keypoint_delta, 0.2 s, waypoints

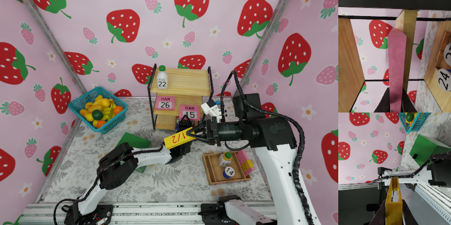R 70 406 240, -92 36 14, 38 91 15, 17. L 85 605 461, 10 4 99, 0 100 -4, 12. Camera 791, 0 77 63, 100 0 0

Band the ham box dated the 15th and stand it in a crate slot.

R494523513501502472485472467 L491478451497485501495510500
